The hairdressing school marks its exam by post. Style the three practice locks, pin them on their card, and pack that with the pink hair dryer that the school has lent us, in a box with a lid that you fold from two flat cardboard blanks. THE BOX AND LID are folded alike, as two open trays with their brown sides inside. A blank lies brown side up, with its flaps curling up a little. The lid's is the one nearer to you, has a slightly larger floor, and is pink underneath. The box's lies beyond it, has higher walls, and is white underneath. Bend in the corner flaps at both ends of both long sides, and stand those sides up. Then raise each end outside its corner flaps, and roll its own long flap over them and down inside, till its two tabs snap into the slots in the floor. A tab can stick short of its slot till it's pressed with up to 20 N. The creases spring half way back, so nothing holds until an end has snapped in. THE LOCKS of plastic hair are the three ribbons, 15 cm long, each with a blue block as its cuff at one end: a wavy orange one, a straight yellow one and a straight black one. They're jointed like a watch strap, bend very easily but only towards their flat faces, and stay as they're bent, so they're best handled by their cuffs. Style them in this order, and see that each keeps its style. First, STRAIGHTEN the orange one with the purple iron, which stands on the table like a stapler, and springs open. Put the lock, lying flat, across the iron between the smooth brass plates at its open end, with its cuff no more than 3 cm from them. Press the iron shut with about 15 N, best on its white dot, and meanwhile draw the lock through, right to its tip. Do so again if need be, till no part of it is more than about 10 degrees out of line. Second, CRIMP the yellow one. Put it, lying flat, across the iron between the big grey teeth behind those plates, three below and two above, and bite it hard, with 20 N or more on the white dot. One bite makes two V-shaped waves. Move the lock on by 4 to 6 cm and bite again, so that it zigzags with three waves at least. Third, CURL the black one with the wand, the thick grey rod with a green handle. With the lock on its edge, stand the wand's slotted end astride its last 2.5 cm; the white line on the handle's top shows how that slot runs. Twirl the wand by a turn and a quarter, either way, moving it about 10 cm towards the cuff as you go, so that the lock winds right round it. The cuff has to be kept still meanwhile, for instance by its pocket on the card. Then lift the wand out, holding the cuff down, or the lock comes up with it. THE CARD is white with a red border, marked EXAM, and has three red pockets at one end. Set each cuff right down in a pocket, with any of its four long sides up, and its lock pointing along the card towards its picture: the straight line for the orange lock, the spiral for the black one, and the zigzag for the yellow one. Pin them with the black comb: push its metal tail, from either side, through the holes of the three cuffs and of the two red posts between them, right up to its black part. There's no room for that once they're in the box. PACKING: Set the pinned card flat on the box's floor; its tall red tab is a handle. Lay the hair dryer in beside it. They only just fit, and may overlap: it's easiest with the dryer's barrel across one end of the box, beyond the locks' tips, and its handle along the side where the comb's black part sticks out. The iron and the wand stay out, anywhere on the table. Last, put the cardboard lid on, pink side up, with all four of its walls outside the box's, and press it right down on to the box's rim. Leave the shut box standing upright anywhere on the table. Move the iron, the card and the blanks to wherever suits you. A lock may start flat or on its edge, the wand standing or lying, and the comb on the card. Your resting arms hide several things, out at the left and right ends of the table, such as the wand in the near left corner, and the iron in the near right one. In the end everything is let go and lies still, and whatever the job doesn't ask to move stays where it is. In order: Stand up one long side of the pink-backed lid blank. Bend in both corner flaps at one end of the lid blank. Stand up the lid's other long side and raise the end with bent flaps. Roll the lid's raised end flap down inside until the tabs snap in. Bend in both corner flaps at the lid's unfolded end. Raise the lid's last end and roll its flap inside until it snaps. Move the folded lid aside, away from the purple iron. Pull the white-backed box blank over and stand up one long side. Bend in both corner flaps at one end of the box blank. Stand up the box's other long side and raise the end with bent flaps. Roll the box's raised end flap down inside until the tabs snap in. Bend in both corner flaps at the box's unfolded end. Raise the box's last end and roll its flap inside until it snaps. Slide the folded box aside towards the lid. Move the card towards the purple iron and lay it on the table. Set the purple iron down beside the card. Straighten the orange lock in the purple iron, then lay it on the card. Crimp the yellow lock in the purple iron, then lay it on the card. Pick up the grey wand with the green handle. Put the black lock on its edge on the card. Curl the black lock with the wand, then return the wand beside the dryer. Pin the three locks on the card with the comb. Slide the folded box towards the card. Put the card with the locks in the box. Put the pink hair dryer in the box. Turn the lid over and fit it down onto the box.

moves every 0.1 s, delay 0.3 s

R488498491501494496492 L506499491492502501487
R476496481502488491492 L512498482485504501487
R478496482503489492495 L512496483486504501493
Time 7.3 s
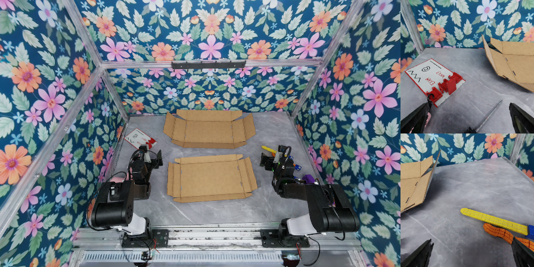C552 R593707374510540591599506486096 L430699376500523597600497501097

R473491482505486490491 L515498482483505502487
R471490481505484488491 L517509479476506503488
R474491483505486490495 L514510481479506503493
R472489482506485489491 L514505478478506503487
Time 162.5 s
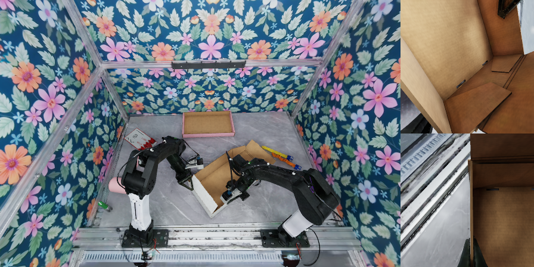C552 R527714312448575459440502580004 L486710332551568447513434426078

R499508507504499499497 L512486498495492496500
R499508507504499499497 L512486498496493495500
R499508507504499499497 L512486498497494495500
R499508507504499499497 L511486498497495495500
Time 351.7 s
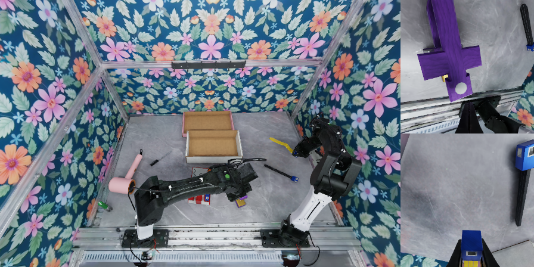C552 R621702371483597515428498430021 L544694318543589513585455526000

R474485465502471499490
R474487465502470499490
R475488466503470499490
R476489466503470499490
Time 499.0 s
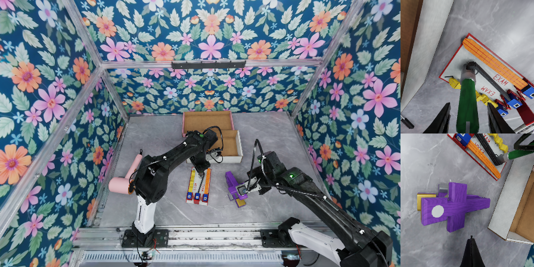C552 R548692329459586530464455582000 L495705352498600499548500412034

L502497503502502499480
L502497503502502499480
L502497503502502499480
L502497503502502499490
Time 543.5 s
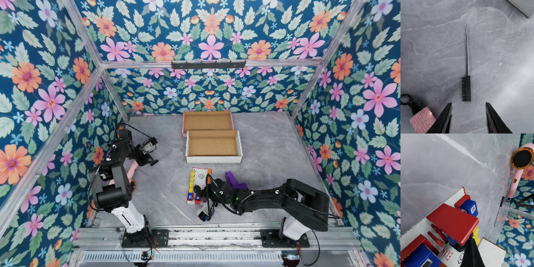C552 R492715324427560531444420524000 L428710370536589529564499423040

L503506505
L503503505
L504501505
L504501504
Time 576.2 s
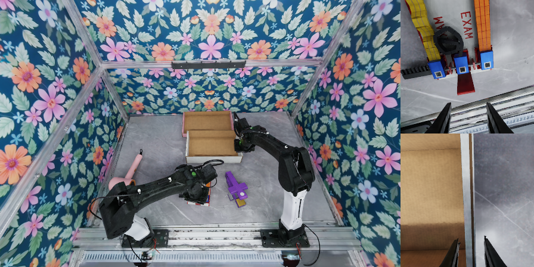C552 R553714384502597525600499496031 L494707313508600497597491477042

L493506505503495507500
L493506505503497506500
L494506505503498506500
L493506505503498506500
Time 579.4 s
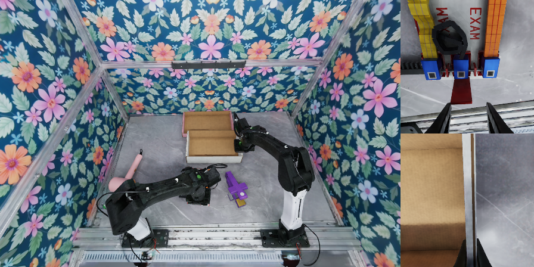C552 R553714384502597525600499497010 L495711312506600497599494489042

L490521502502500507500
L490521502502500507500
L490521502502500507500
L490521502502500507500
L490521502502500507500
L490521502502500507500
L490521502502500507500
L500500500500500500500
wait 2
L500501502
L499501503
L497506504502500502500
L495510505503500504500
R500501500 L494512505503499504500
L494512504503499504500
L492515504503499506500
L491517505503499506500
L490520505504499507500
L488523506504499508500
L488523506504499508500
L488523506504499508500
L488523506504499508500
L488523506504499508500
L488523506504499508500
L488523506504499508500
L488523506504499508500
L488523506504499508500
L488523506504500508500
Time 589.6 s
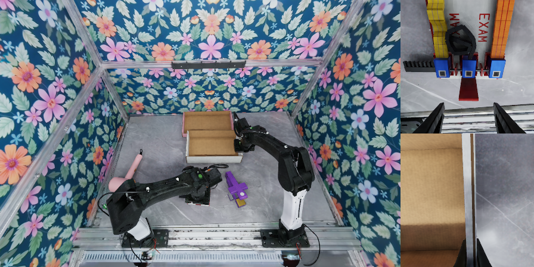C552 R553714384502597526600499497010 L494711313500600500600500490055

L499512501500500500491
L499513501500500500491
L498515501500500500495
L498513501
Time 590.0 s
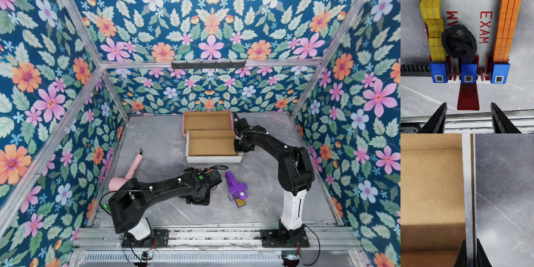C552 R553714384502597526600499497010 L494713313500600501600500490049

L498510501
L498507501
L498507501
L498505500
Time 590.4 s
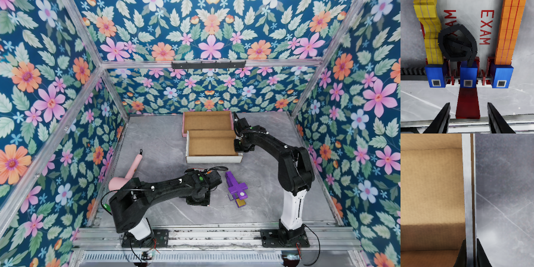C552 R553714384502597526600499497010 L494715313500600501600500490044

L498504500
L498504500
L498504500
L498504499
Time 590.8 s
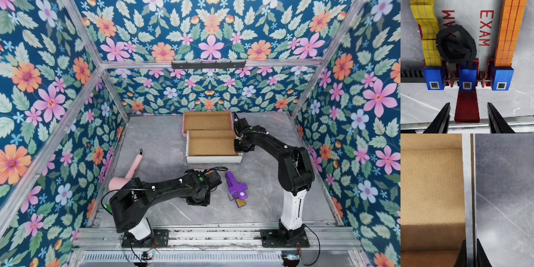C552 R553714384502597525600499497010 L494716313501600501600500490044

L497504499
L497504500
L497504500
L497503500
L497503499
L497504499
L497504499
L497504500
L497503500
L498503500
L498503499
L498503499
L497503500
L497503500
L497503500
L498503500
L498503500
L498503500
L498503500
L498503500
L498503499
L498502499
L498502499
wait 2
L499500500500501500460
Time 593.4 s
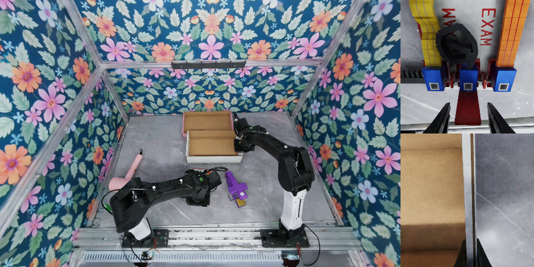C552 R553714384502597525600499497010 L494717313500600501600500490044

L500500500500501500460
L500500500500501500473
L500500500500501500473
L500500500500501500473
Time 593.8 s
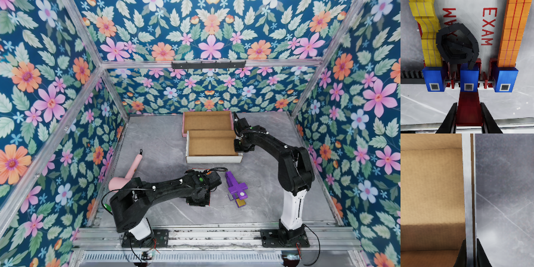C552 R553714384502597525600499497010 L494717313500600501599500490027

hold
hold
hold
hold
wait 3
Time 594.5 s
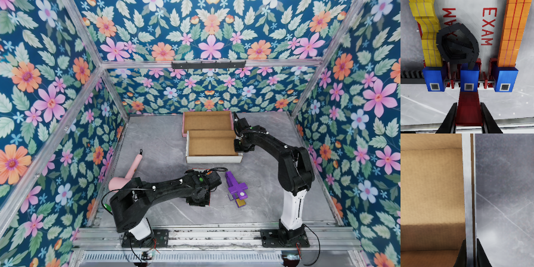C552 R553714384502597525600499497010 L494717313500600501599500489027

L500492501
L500485502
L500471502
L500459502501499500490
L502448503
L501443502502499498490
L498453500502499498490
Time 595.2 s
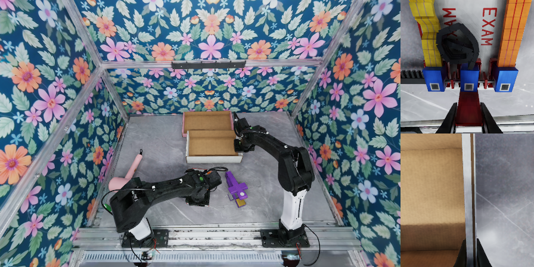C552 R553714384502597525600499497010 L493714313498600499599502488027

L492456500502501499490
L487458501501503499490
L477463507501510499490
L469468514502516498490
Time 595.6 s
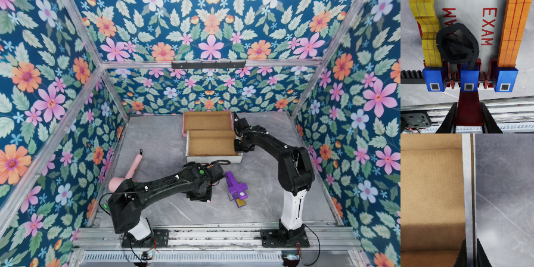C552 R553714384502597525600499497010 L494702314499600500599501488027

R500498500 L461476516502522498490
R500497500 L458482516502526499490
R500497500 L470488509502522499490
R490497498500501500491 L470490509501524499490
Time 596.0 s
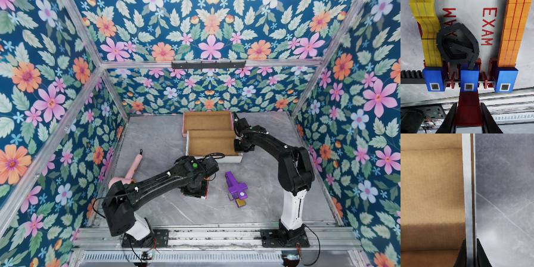C552 R553714384502597525600499497010 L486695318499600500598501478027

R480496496501502500491 L469490512502526499490
R481496496 L476490509502520498490
R474496496501503501491 L473489510502521497490
R472496497501504501491 L471489512502525497490
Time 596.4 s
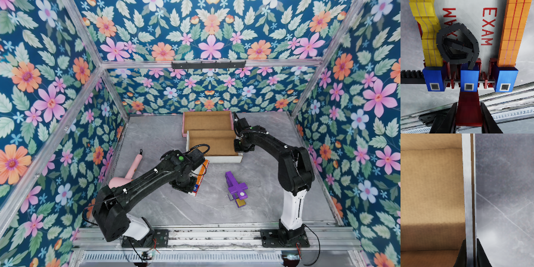C552 R553714384503597525600498496010 L476694323498600500591502459027

R478497500501504501491 L478490509502521497490
R476498499501504501491 L475489511502522497490
R475497499501505501491 L473489511502525497490
R479497500501505501491 L479490508502521497490
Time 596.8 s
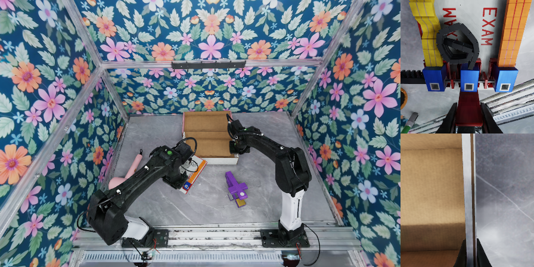C552 R544714381503597525600498495010 L464693328497600500582502442027

R477498497501505501491 L475489511503522497490
R476497494501506501491 L474489512503526497490
R481497496501506501491 L481489510503521496490
R479497492502507501491 L491489506503514496490
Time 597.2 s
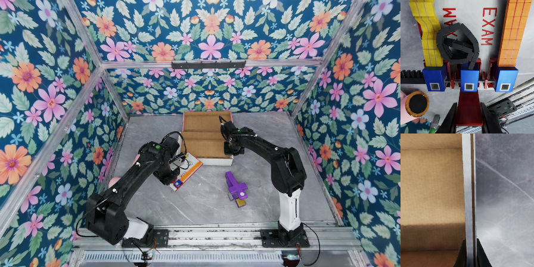C552 R539714380504597525600498493010 L456692331496600499571502430027

R479497489502508501491 L504489502504510496490
R478497486502509501491 L507489502504506495490
R478497485501509501491 L507489502504503495490
R482497488501509501491 L507489502504501495490
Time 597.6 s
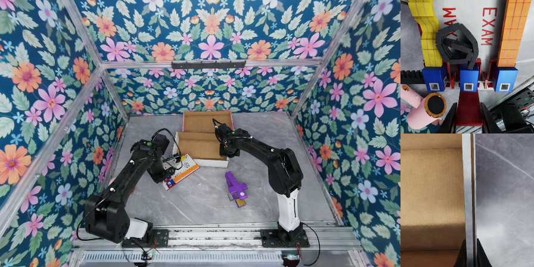C552 R532714375505597524599498487010 L449692333496600498559501420027

R489497493501507501491 L507489502504500495490
R491497496502506501491 L507489502504500495490
R492497497502506501491 L507489502504500495490
R491497496502506501491 L507489502504500495490
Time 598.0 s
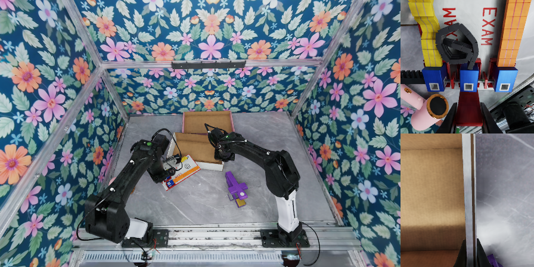C552 R527714371506597524598498482010 L449692333496600498558501419027

R491497496502505501491 L507489502504500495490
R491497496502505501491 L507489502504500495490
R491497496501505501491 L506489502504500496490
R492497497501504500491 L505490502503500496490
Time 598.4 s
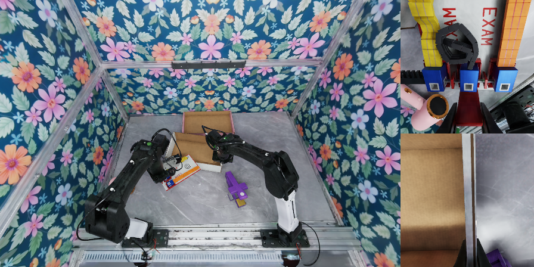C552 R525714369507597524598499479010 L449692333496600498558501418027

R494497499501503500491 L504494501502500497490
R495497501 L503497501
R496497503 L502498501
R496497503 L502498501
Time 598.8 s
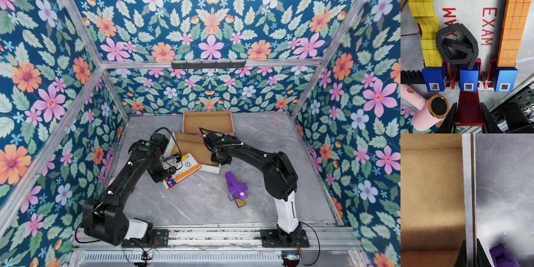C552 R524714367507597524597499476010 L450690334499600501558501418027

R496497503 L502498501
R497498503 L502498501
R497498503 L502498501
R496498503 L502498501
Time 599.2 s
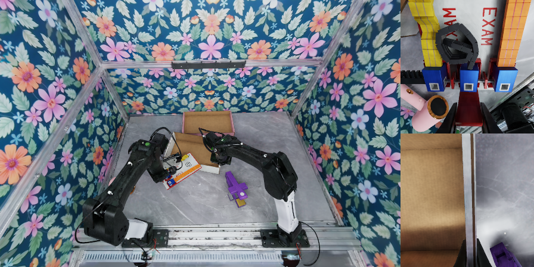C552 R524714367507597524597499476010 L451690333500600501558501418027

R497498503 L502498501
R497498503 L501498501
R497498503 L501498501
R496498503
R497498503
R497498503
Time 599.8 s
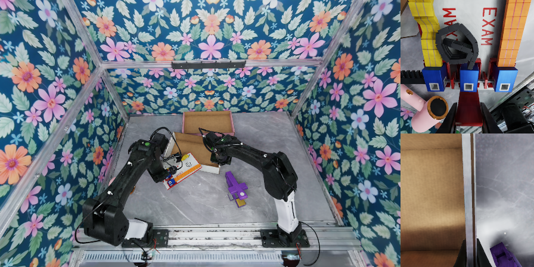C552 R524714367507597524597499476010 L451690334500600501558501418027

R497498503
R497498503
R497497503502501501514
R497498503502501501508
R497498503502501501506
R497498504
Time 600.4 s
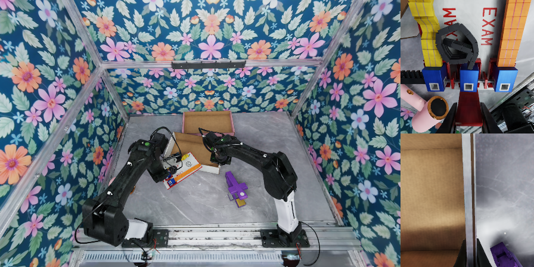C552 R524714367507597523597498476011 L451690334500600501558501418027

R497498504
R497498504
R497498504
R497498504502501501517
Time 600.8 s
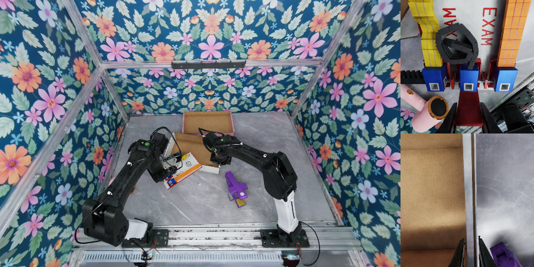C552 R524714367508597523597498476018 L451690334500600501558501418027

R497498503502501500517
R497498502501501500510
R497498502
R497498503
R497497503
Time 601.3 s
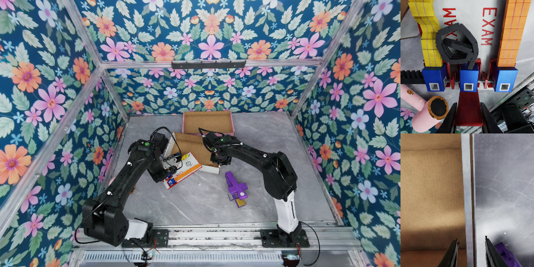C552 R524714367508597524597498475034 L451690334500600501558501418027

R496486500
R495475497
R495466494
R497460492
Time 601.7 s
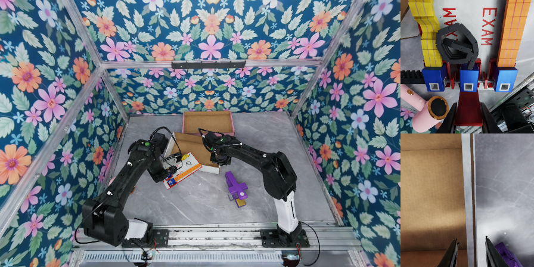C552 R523713367508597523597498475034 L451690334500600501558501418027

R511459490
R525457490502499502500
R531457491503499502500
R529464494503494503500 L501500509501504501490
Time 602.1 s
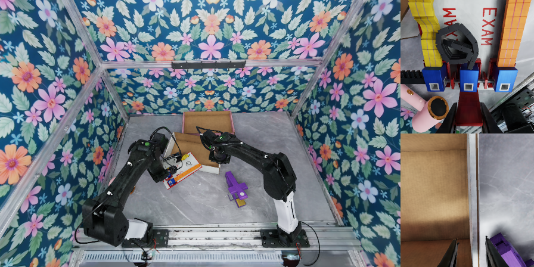C552 R523706365509597523597497475034 L451690334500600501558501418027

R523474497502489503500 L502500517502508501490
R518483497501485503500 L504500524503511501490
R514485498501482505500 L503504528502513502490
R508484500503481507500 L504506536503518503490
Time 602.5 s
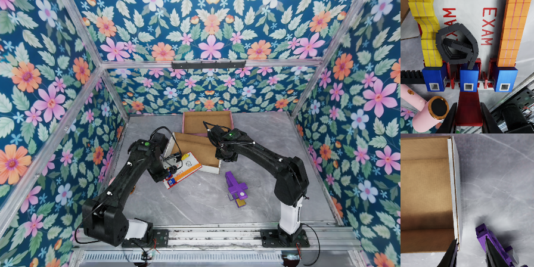C552 R532697363508596525598498478034 L452688336501600504555502417027

R504482502504481508500 L504506544504521503490
R499484502504484507500 L503505539504519503490
R498485503504483507505 L502505541505520504490
R499486503503482508505 L501505543506521504490
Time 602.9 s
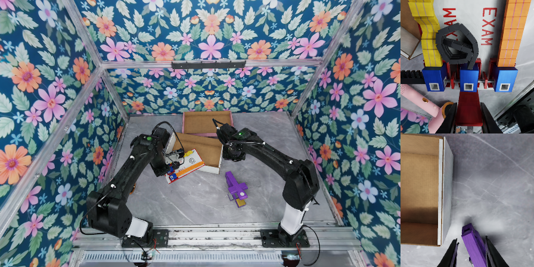C552 R537695363503597526600499492034 L454688345502600506542505409027

R500486502503484507500 L500505538504518504490
R500484503504482508500 L500506541505519504490
R498483502505480509500 L501507543505521504490
R498485502505482508500 L500507538504519504490
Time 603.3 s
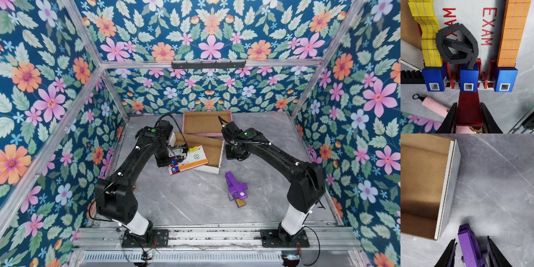C552 R538694364497597526600502504039 L456687355503599511526510404027

R498484503505480509500 L500507542505520504490
R498483503505477509500 L501507544505521504490
R497484502505480509500 L500507538504518504490
R497483502506478509505 L501508541504519504490
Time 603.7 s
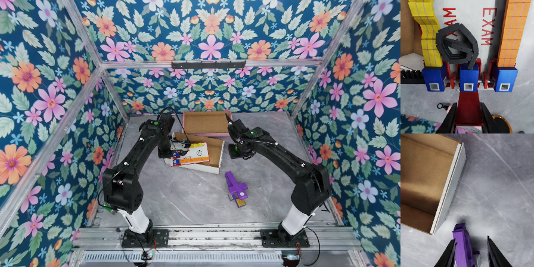C552 R540692364490596526598505520039 L458687367504599515506515401027

R496483502507476509505 L501509541504521504490
R496483502506478509500 L501509536503518503490
R497482502508477509500 L499511523501512503490
R496481502509474509500 L498511510499507502490
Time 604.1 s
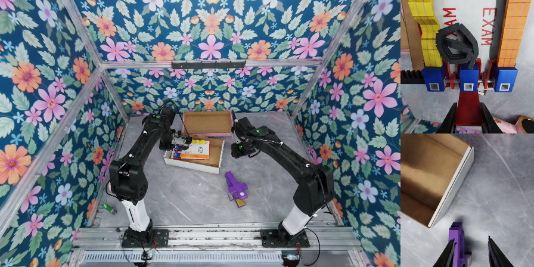C552 R542691366482595525593508537043 L460686380505598521487521403027

R496479503512471510500 L498510505499504501490
R496478503514470510500 L498510504
R495479502514473509505 L498510504
R493480501514476509505 L498511504
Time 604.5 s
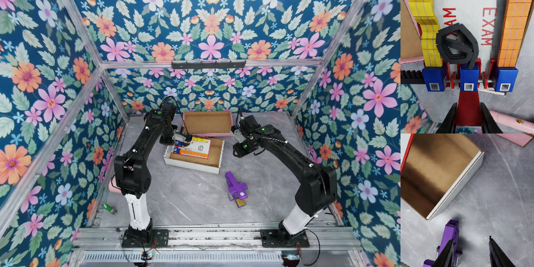C552 R543689367474594524585510552043 L460686383505597522480523405027

R492481502514478508500 L498511504
R493481502513480508500 L498510504
R493481502514482508500 L498511504
R494481502514483508500 L498511504
